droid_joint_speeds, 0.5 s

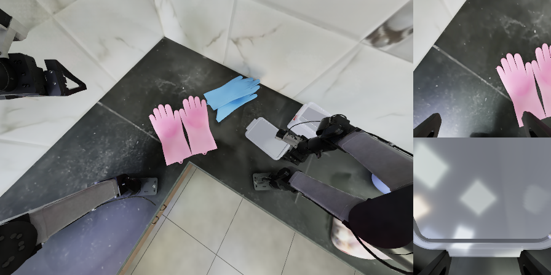R joints -37 71 31 -49 2 -81, 128 -404 19, -1 -1 -100, 70 -71 0, 76. L joints 13 76 99 -84 7 10, 272 357 318, 47 0 -88, 3 -100 2, 92. Camera 55 5 566, 28 -3 -96, -4 -100 2

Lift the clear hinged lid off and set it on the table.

[0.00, -0.01, 0.00, -0.01, 0.01, 0.01, 0.00, 0.00, 0.00, 0.00, 0.00, 0.00, 0.00, 0.00]
